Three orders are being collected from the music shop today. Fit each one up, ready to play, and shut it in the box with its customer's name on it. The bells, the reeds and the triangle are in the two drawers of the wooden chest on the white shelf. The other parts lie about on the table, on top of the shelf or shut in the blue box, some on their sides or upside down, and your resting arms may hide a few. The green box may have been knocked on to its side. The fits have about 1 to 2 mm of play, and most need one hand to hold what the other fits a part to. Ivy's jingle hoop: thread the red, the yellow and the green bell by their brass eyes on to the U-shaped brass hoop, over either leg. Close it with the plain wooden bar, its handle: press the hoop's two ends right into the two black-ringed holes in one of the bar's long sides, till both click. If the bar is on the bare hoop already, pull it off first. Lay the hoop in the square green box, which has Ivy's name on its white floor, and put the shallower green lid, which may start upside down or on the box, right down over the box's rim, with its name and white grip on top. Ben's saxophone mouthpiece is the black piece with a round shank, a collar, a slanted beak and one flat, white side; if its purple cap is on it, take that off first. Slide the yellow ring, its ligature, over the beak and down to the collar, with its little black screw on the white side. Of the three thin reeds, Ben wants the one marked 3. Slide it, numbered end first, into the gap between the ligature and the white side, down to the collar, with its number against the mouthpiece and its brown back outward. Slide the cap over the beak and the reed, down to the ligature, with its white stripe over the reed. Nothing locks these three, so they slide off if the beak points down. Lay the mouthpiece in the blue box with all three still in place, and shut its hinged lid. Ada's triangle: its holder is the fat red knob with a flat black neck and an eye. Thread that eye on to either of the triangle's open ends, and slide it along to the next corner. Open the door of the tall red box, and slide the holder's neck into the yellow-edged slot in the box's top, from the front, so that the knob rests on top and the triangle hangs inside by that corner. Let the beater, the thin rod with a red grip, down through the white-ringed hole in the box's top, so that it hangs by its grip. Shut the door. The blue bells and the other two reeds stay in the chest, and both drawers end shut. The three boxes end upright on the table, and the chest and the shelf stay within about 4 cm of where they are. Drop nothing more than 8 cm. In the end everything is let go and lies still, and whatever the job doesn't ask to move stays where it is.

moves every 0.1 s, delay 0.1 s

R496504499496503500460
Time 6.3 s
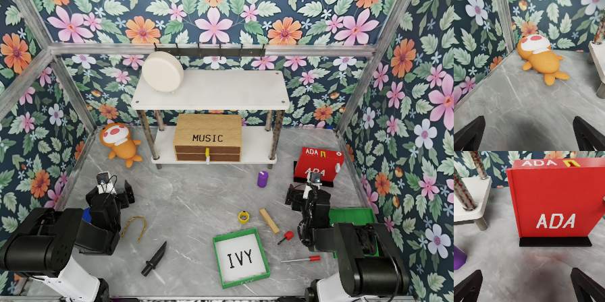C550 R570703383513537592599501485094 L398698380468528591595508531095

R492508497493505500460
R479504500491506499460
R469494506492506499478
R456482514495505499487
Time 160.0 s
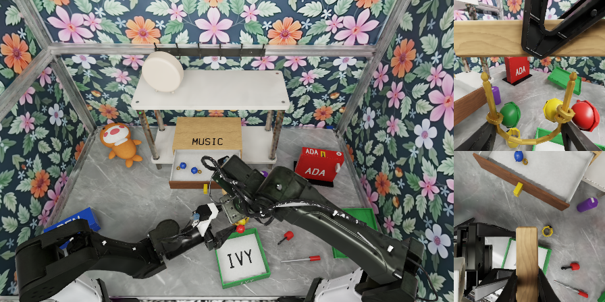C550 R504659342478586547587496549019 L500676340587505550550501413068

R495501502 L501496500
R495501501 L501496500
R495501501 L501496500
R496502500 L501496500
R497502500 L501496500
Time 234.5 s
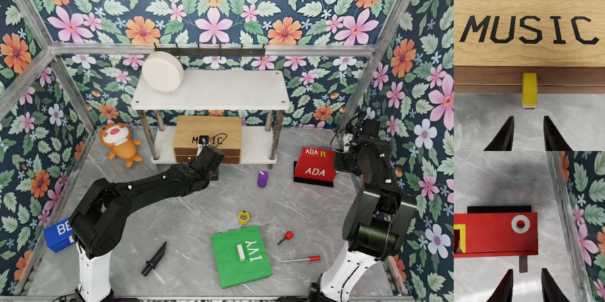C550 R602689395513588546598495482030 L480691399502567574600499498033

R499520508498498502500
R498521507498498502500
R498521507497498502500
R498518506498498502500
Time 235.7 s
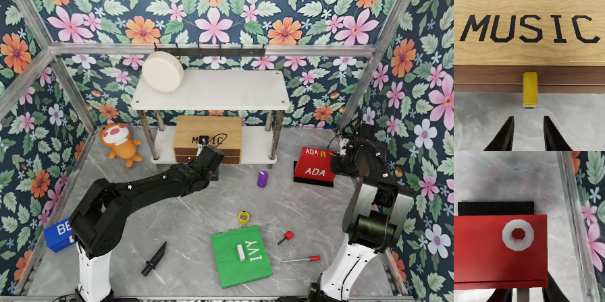C550 R602697397510590542599497483030 L480691398502567574600500498033

R500496503
R501497502
R501497502
R501497501
R501498501
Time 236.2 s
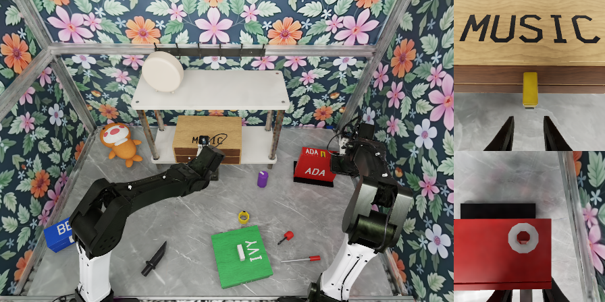C550 R601696397510590543599497484030 L480691398502567574600500498033

hold
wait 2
R500499500500500499495
R500499500500500500495
R500499500500500500494
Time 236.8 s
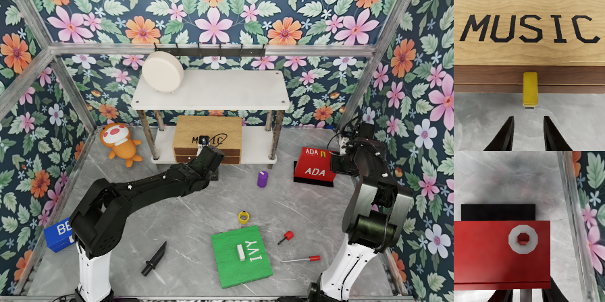C550 R601696398510589544599497484028 L480691398502567574600500498033

R500499500500500500494
R500500499500500500494
R500501499500500500494
R500501499500500500494
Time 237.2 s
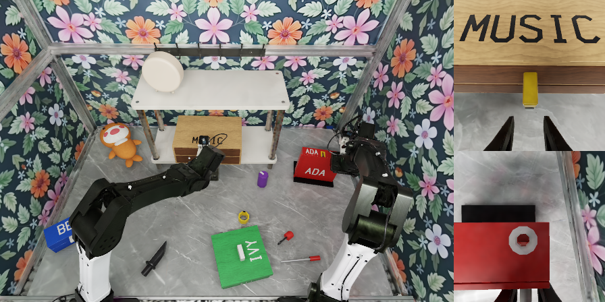C550 R601696398510589544599497484020 L480691398502567574600500498033

R500501499500500500494
R500501499500500500494
R500501499500500500494
R500501499500500500495
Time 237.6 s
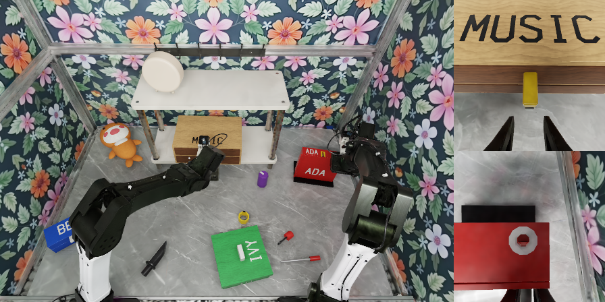C550 R601696398510589544599497484012 L480691398502567574600500498033

R501501498500500499495
R501501498500500499495
R501501498500500499495
R501501498500500499495
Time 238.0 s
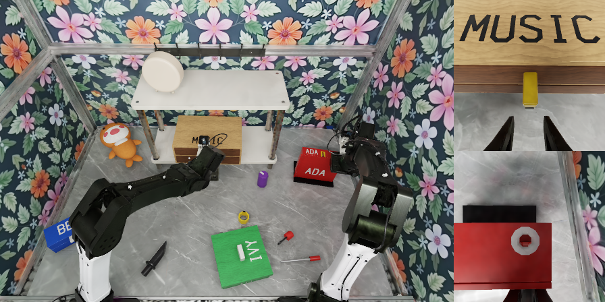C550 R601696398510589544599497484010 L480691398502567574600500498033

R501501498500500499507
hold
hold
hold
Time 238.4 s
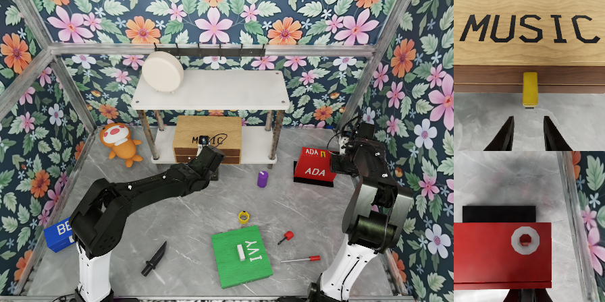C550 R601696398510589545599497484010 L480691398502567574600500498033

hold
R501501495498506500500
R502501491498512500500
R501502484497519501500
R499502478496525502500
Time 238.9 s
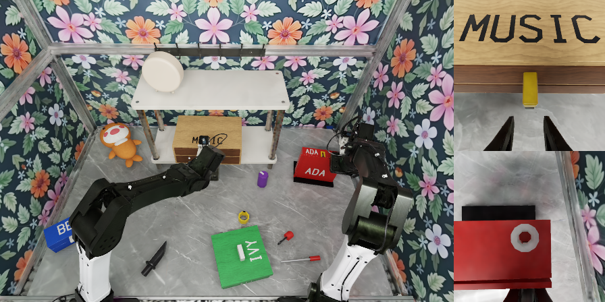C550 R601696397512589544598496482010 L480691398502567574600500498033

R496502472495530502500
R494503469494533503500
R491503466494535504500
R489503466494536504500
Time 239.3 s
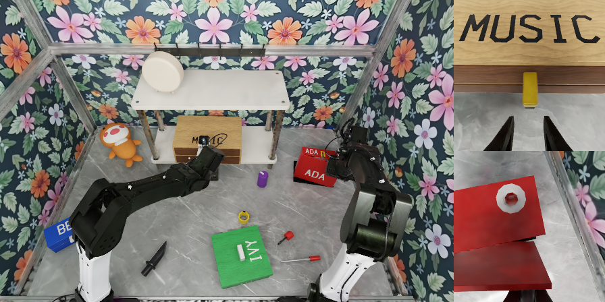C550 R598696391520590539592496461010 L480691398502567574600500498033

R487503466494536505500
R485503467494536505500
R483503468494536505500
R481503468495536505500
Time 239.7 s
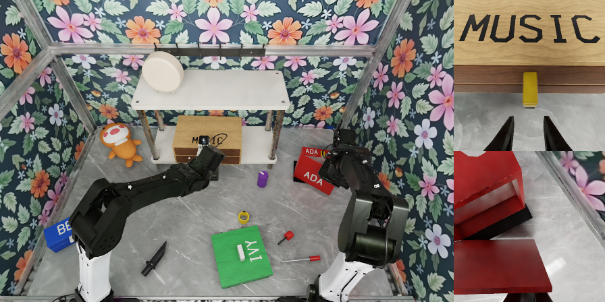C550 R592696383527592529579496438010 L480691398502567574600500498033

R479503470495536506500
R478503471495536506500
R476503473495536506500
R475502474496536507500
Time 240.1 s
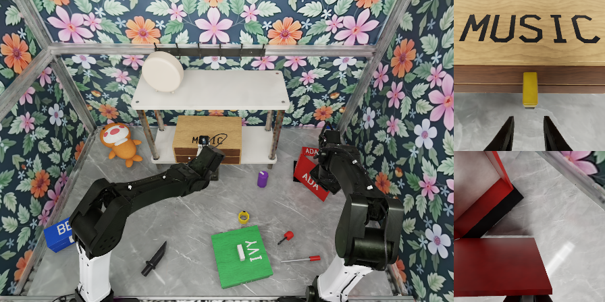C550 R585696377531593519559497420010 L480691398502567574600500498033

R473502476496536508500
R471502478495536508500
R470502481495535508500
R471502484495535508500
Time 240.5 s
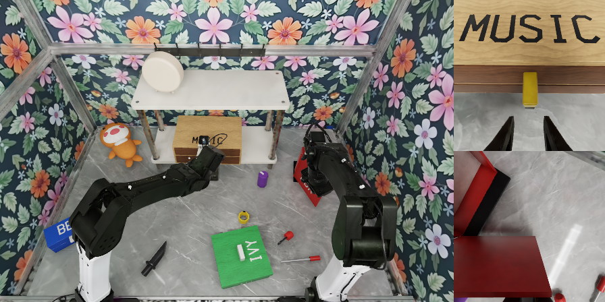C550 R576696373531594511536499407010 L480691398502567574600500498033

R472502487495534508500
R471501490496533508500
R474501493496528507500
R477501495496524506500
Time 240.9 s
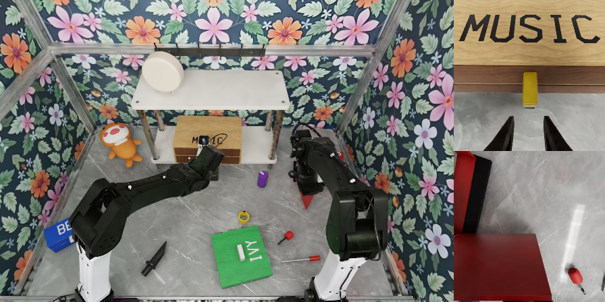C550 R567696372528596503512499401010 L480691398502567574600500498033

R483501497497517505500
R487501499497512504500
R491501499497508503500
R492501499498507503500
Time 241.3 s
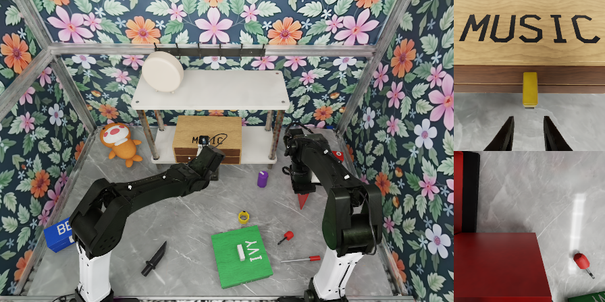C550 R563696372527596499501499400010 L480691398502567574600500498033

R493501498498506503500
R494501499498505503500
R494501498497505503500
R494501498497505503500
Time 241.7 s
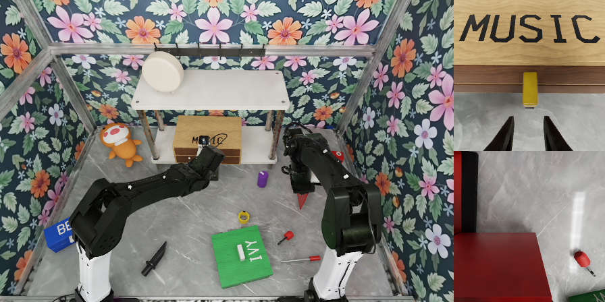C550 R563696372527596499499499400010 L480691398502567574600500498033

R495501499498504503500
R497501499499503502500
R498501499
R498501499
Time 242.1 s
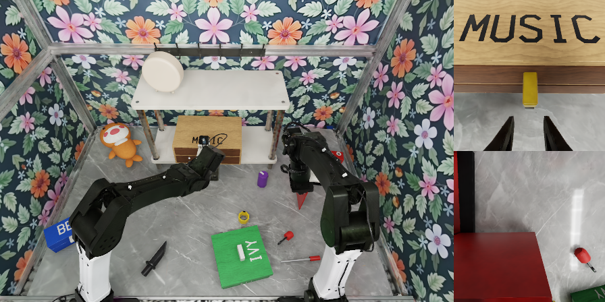C550 R562696372526597497496498400010 L480691398502567574600500498033

hold
hold
hold
hold
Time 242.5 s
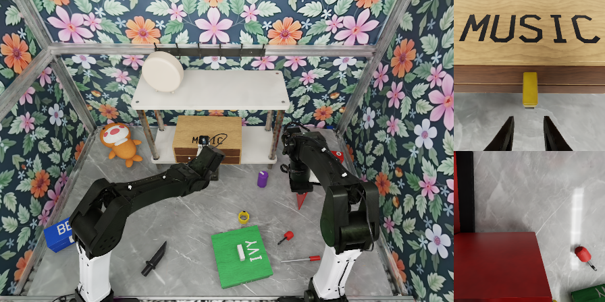C550 R561696372525597497495498400010 L480691398502567574600500498033

R499501499499499501520
R499501499499499501520
R503500499499499499512
R506498500500498496500
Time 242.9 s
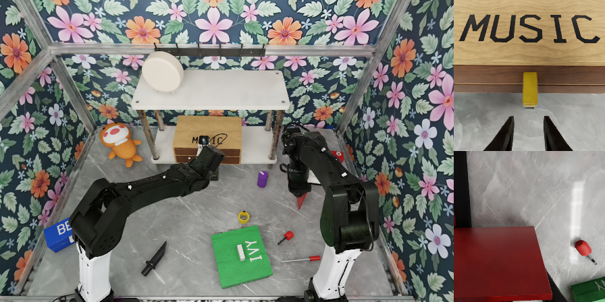C550 R559696372520598496494497400029 L480691398502567574600500498033

R507498500500498496500
R506498500500498496500
R507498500500498496500
R505498500500498497500
